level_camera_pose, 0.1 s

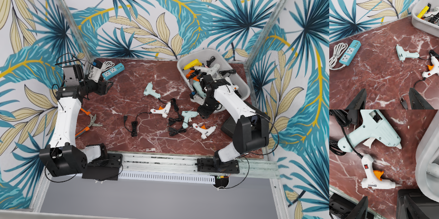R 218 824 423, 1 100 -1, 70 0 71, 51. L -287 677 529, 39 59 71, 88 -1 -48, 57. Camera 951, 0 88 48, 100 0 0
R555706356501600499570500571051 L428669382539559571588499452057

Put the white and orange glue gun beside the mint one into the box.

R548710348501600499566500575051 L428669382539559571588499452058
